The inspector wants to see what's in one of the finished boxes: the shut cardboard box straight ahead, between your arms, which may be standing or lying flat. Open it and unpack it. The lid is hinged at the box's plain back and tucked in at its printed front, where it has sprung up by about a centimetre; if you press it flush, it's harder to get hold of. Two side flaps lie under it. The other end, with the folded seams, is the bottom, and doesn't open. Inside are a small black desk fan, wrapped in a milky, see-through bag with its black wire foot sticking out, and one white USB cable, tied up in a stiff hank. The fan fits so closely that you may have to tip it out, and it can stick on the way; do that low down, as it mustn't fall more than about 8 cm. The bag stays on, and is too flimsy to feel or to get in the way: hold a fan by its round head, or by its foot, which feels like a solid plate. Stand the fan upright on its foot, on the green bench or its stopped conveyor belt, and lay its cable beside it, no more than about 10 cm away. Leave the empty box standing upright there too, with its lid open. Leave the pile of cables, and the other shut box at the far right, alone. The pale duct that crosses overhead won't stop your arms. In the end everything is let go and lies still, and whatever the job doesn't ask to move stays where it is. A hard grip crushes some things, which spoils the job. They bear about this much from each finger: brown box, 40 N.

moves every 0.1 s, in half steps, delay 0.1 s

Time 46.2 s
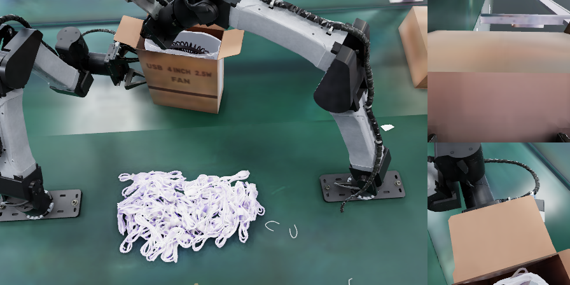C564 R462637386431566529543505590006 L457672388599500487500400502085

R586430485483504533500
R580446481479502530500
R580448481479502530505
R580440481479502532505
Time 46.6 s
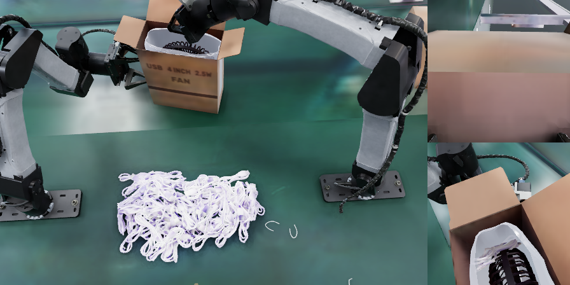C564 R477633385427563526546518587003 L457672388599500487500400502085

R580440479481502533500
R582440477479500532500
R582442475479500532500
R580448475479500530500
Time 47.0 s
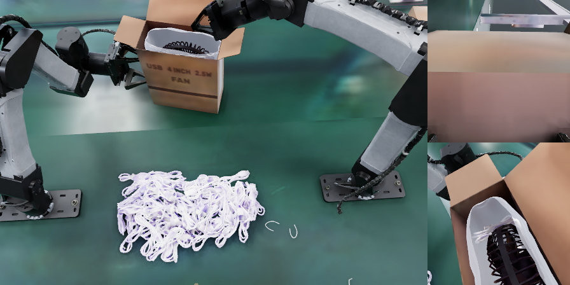C564 R490631384422558522547533582005 L457672388599500487500400502085

R583452471480500528500
R583454469480498528500
R581456469480498528500
R583460467478498528505
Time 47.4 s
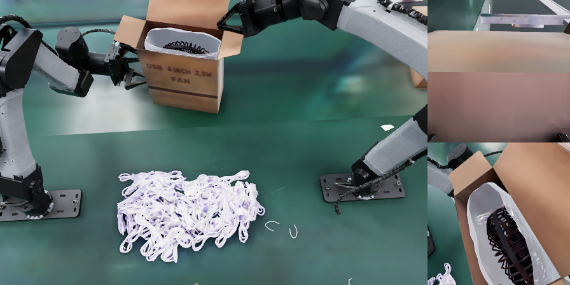C564 R506629382417552519547549573005 L457672388599500487500400502085

R583464465475498530505
R575468464478496528500
R561490465473496530511
R545512466469498534511
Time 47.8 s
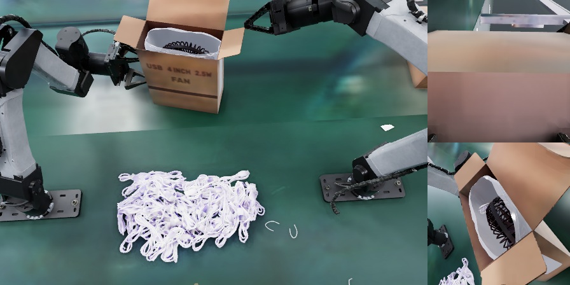C564 R518628381413546517545561565011 L457672388599500487500400502085

R529538468463498537518
R516544475463500539513
R507538483466502541519
R505530488470504544512
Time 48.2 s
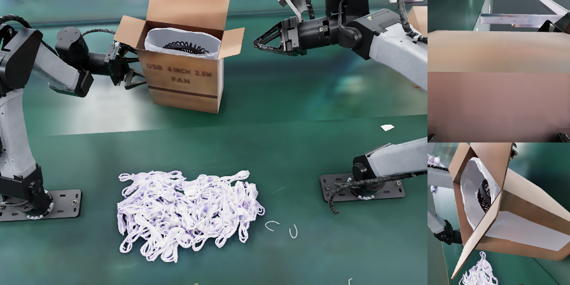C564 R523642378408538511539580546035 L457672388599500487500400502085

R507526493474506544518
R506522497474506544513
R500526500474506544519
R496532504472506542513
